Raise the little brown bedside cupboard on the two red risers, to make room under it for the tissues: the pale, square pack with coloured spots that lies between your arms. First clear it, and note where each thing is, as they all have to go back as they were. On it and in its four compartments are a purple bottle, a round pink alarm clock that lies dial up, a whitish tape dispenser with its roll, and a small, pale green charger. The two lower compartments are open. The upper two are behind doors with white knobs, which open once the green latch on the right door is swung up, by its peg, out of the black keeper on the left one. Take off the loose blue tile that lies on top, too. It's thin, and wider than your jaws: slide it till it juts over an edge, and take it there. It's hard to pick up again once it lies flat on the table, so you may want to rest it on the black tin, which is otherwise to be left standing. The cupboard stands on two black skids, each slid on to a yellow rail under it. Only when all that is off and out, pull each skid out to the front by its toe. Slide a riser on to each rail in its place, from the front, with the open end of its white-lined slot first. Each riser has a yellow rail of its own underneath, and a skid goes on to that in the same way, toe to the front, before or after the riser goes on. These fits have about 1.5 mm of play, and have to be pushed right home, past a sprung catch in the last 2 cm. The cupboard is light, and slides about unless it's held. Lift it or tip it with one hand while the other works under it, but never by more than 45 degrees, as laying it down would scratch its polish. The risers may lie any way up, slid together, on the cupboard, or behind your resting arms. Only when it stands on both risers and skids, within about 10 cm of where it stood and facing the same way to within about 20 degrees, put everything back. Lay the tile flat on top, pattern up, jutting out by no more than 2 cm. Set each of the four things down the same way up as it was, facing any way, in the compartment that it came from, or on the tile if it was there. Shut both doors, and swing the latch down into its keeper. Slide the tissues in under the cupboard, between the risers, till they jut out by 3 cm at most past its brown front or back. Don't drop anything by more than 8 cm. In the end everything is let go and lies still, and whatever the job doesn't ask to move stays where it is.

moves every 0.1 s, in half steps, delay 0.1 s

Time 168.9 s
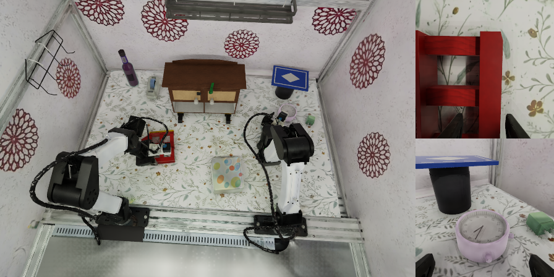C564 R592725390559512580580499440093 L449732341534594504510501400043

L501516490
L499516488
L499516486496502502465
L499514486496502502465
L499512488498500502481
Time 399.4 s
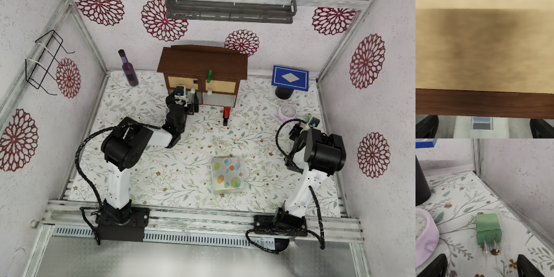C564 R620728382549526583586502449069 L479702410510509599599498490091

R504492496504504494500 L498536496488500507500
R500496496 L498534496488500507500
L498528496490500505500
R498504496 L498520496494500504500
R498504498 L498512496
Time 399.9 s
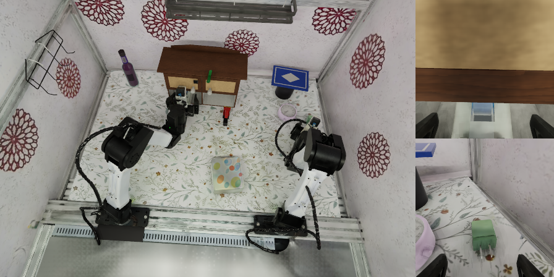C564 R621726382551522583585500447069 L478705410510513599600500490091

R498504500 L498508498
L498504498
L498502498
hold
hold
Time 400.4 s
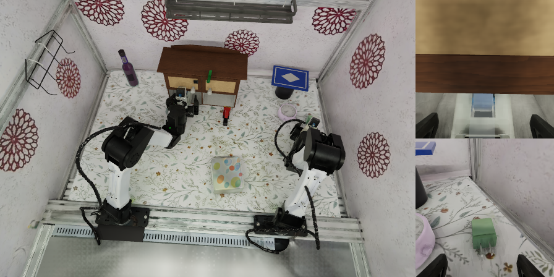C564 R621726382552522583585499447069 L478707409510514599600501490091

hold
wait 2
R501504508500496500500 L499496488
R503506516500494500500 L498494476
R510510531500490500500 L495482448
R519508545502486500500 L493458426506498494500
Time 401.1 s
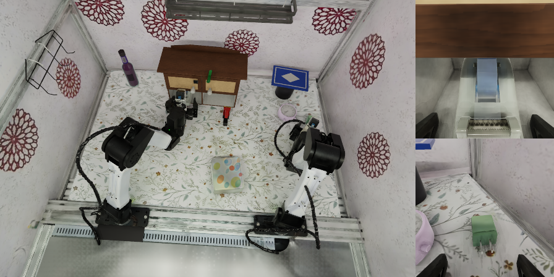C564 R621728382551523583585499448069 L477710407509517598599502490091

R527508550504486498500 L497454422506498496500
R533516546502488500500 L508446433508500493500
R528516536500490500500 L507450461509498491500
R524510528500492500500 L501458482509496491500
R515504517 L500466494507496491500
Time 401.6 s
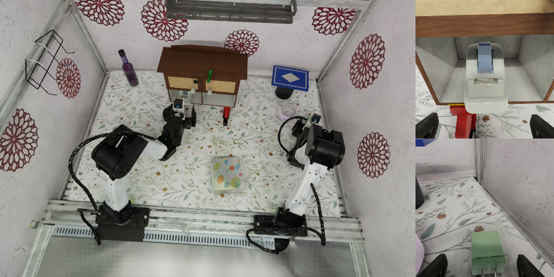C564 R626730391546520586588499453069 L476708395511518598599504488091

R511502509 L502466496507496491500
R506504506 L502466496507496491500
R506504504 L502466496507496491500
R506502504 L504470496507498491500
R504502502 L504478498506500494500
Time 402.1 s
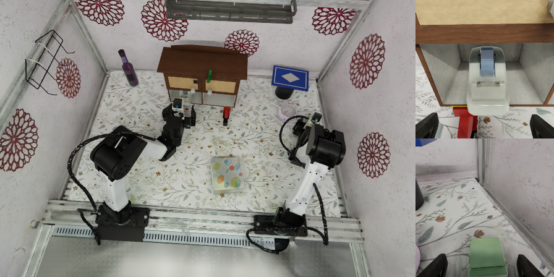C564 R627730392545520587589499454069 L476706395510516598599503490091

L502490500
hold
hold
R502498500500502500460
R502498500500502500460
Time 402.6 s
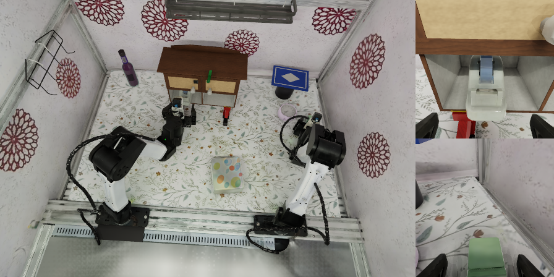C564 R627731392544521587589499455069 L476703395510514599600500490091

R502498500500502500469
R500498500500500500487
R500498500500500500488
R500498500500500500488
R500498500
R500496498498500500490
R498482498
R498468498
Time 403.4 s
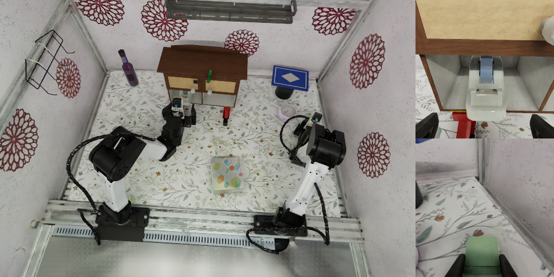C564 R627731392544521587589499455033 L476703395510514599600500490091

R500460500
R500452500504500498490
R498458500
R498470498
R498476498
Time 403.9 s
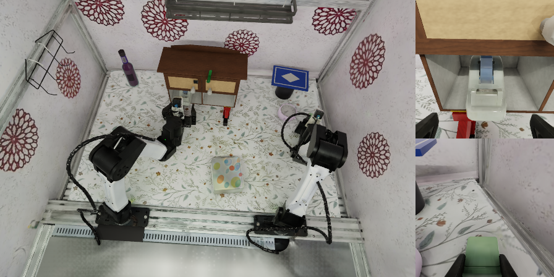C564 R627728393544523587589499455033 L476703395510514599600500490091

R498474498
R498474498
R500472498506500498490
R500474498506500498490
R500480500
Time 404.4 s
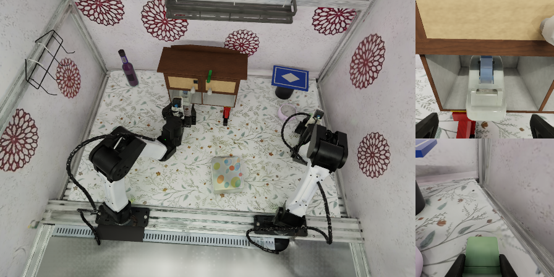C564 R627727392544523587589499455033 L476703395510514599600500490091

R500490500
hold
hold
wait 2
R485492491
R473486480500496500490
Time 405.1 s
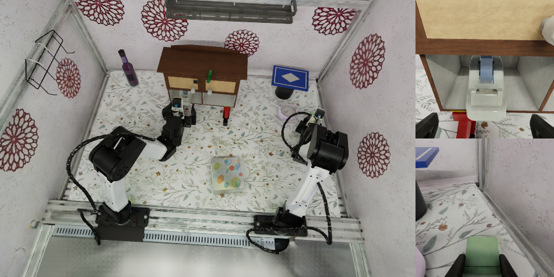C564 R627725392544521587589499455033 L476703395510514599600500490091

R441468452
R414446436504494500490
R387440425502492500490
R383442422500494500490
R382456438500496502490
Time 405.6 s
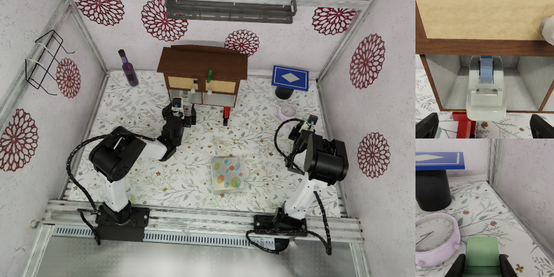C564 R612717380540522589592498460033 L476703395510514599600500490091

R379474452496496504490
R371492482492496505490
R364506499490496505490
R359512515488494503490
R357510525490494503490
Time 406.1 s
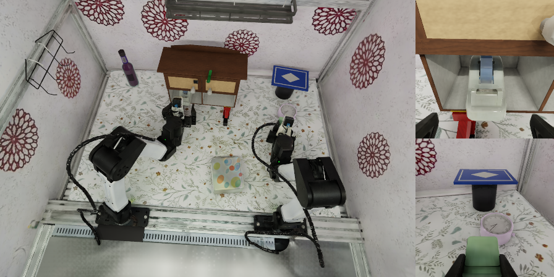C564 R580708374527519594596499472033 L476703395510514599600500490091

R358502533492494503490
R356506534492494501490
R354516532488492499490
R352520532488492497490
R350516532488490497490
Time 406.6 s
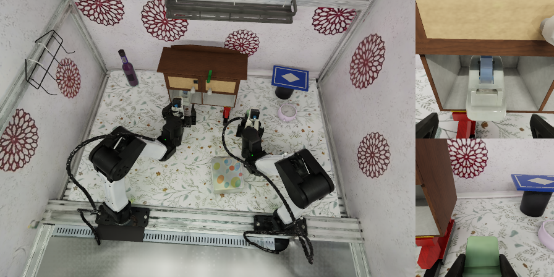C564 R546703381513518597599501486033 L476703395510514599600500490091

R348516534490490497490
R374514528492490497490
R397516523494494496490
R447522514492500497490
R478526507492502497490
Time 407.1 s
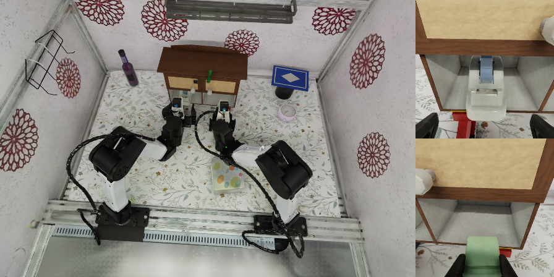C564 R519700387502517598600502497033 L476703395510514599600500490091

R496528502492504495490
R500528502492504495490
R500528502492504497490
R500526504494504496490
R498522504494504496490
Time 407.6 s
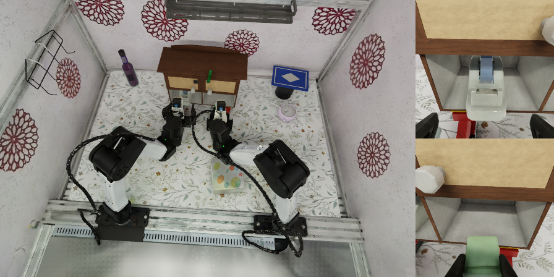C564 R516701387502519598600501497033 L476703395510514599600500490091

R498514502
R498504500
hold
R496498500
R496496500
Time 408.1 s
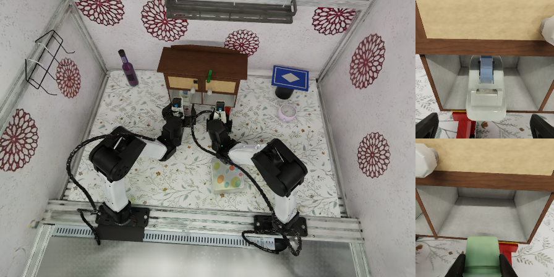C564 R517704388505522598600500495033 L476703395510514599600500490091

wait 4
R504502506
R507504510500498502490
R508506530498496502490
R503508546498494500490
R508504562500496502490
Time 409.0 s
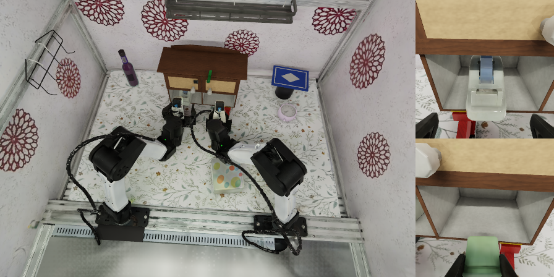C564 R516704389504522598600500496033 L476703395510514599600500490091

R510504563500498500490
R507504552
R505504540
R502504524
R503506512
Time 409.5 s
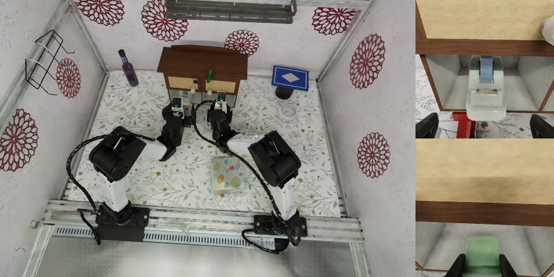C564 R517704399504521598600502495033 L476703395510514599600500490091

R502506506
R504506506
R504506506
R504506506
R504504504
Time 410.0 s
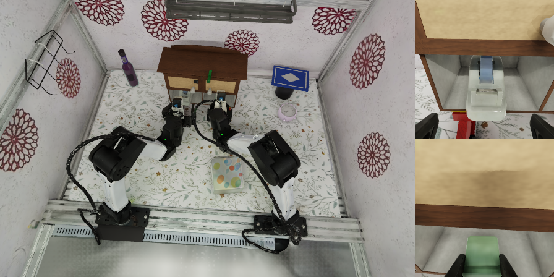C564 R517704400503521598600502496033 L476703395510514599600500490091

R502504504
hold
hold
hold
hold
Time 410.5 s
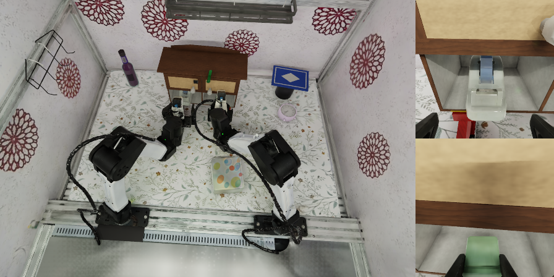C564 R518705401503522598600501497033 L476703395510514599600500490091

hold
R505496512502502500490
R508496524502504498490
R508502526
R507510518
R502518506
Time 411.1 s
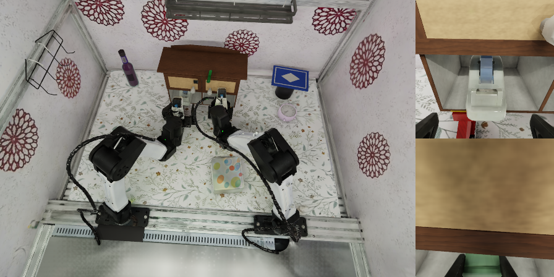C564 R519705404504521598600500496033 L476703395510514599600500490091

R500518500
R498512500
R498506500
R498504498
R500504498
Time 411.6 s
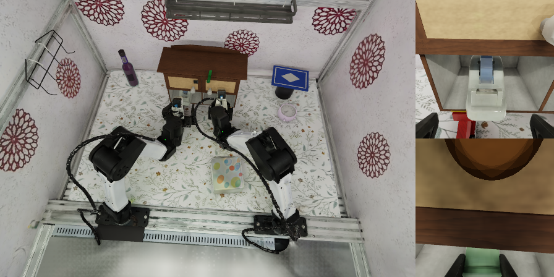C564 R519707405505522597600499495033 L476703395510514599600500490091

R500504498500500500535
R500504498500500500535
R500504498500500500523
R500504498
R500504498
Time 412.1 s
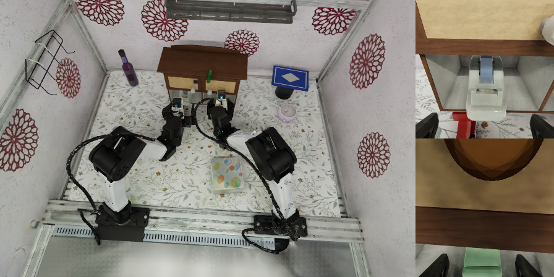C564 R519707405505522598600499495066 L476703395510514599600500490091

R500504498
R500504498
R500504498
R500504498
R500504498
R500504496
R500504498
R502504498
R502504498
R502502498
hold
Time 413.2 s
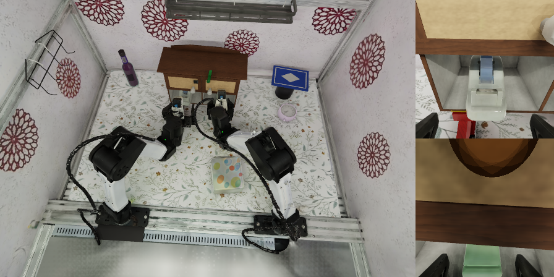C564 R519708405505521598600499495066 L476703395510514599600500490091

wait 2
R501496488
R501492478
R507480453502502502500 L502496498503502512500
R508454433508502505500 L504494498506502526500
R535452424508500505528 L508490493509506548500
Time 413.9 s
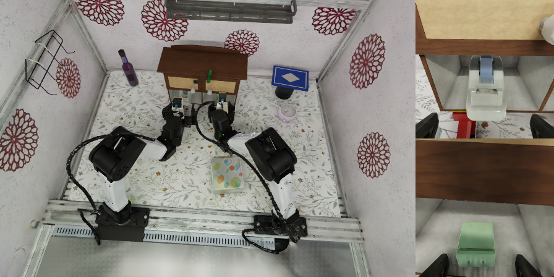C564 R520711400505523597600498495066 L476703395510514599599502490091

R560446432512498507528 L513486489514510563500
R599448451515500509515 L517484485515512575500
R624456466517500509500 L519482485517512581500
R643464473516500507500 L519480485519514583500
R641468473518498505500 L519478485519514583500
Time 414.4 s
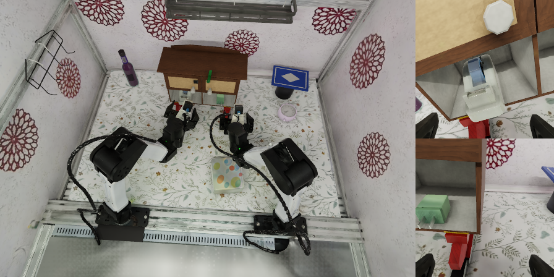C564 R539710387508524597600497492093 L479702393512512599590540484091

R635466481520498505500 L519478483520514585460
R632464489524500504500 L521476483520514585460
R629478510526508502500 L521474483520516585477
R628494524528514500500 L521470483519516583500
R621530544522520499500 L521458483517518583500
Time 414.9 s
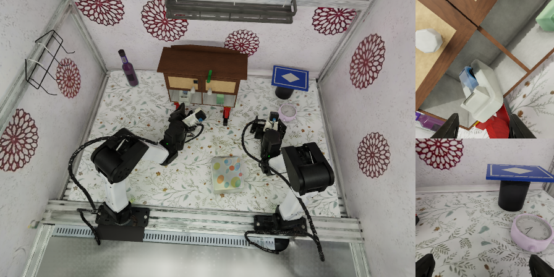C564 R573713383519519596598499481093 L482703390515511598556581482050

R620552556518524497500 L523446480516520585500
R596536560518520497500 L523424478515520583500
R576520553516516497500 L525410480515520579500
R538494532514506497500 L523404486516516557500
R515480521512500497500 L524404492516512535500
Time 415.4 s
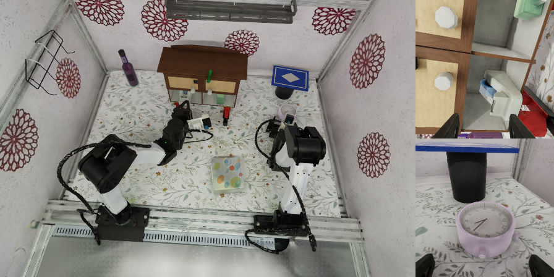C564 R596728390536517592593498464093 L484693387520511597510599487050

R501478512510498499500 L518434495511510519500
R499480510508498499500 L514460495507508512500
R499484510508498499500 L512472495504506506500
R499486510506498500500 L510470497504504502500
R499486508 L510466497504504498500
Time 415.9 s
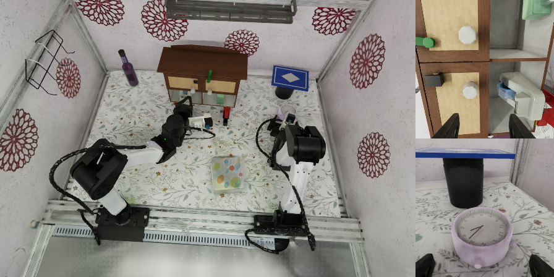C564 R597727391536514592593499463093 L486687386522510597497599490050

R500494506 L510466497506504496500
L510466497506504496500
L508474497506502496500
L504486500
L502496500
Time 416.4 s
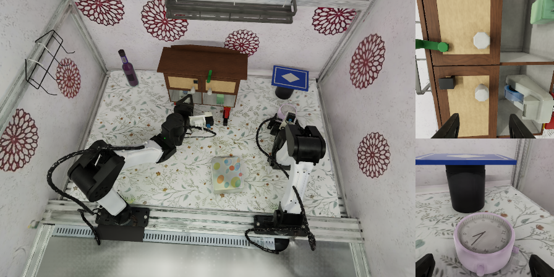C564 R597726392536512593593500464093 L487683386524508597498600493050

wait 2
L500500506
L501500512
L504500528
L507506542
L510516553
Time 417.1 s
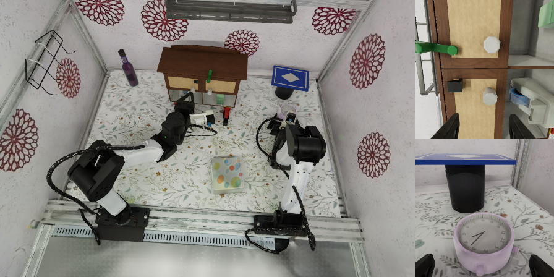C564 R597726392536512593593500464093 L488681387524506597499600494050

L504526562
L502528554
L501528544
L500530526496498504500
L497530516496498504500
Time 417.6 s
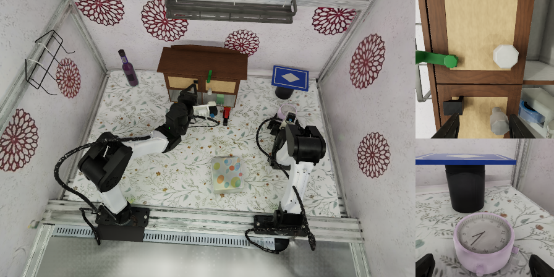C564 R597726392536512593593500464093 L491679396525504597500600496050

L493530512496498504495
L493524511496498504495
L493524511496498502495
L493524511496498502495
L493522511496498502495
